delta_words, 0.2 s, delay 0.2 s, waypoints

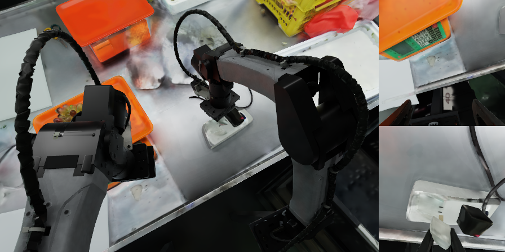R 95 638 278, 11 99 -13, 75 0 66, 22. L -128 488 87, -1 100 7, 99 0 14, 76. Camera 729, 0 93 36, 100 0 0

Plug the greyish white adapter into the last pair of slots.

R left 1 down 4 away 2 ccw 1 close 7 L near 1 tipaway 0 close 1
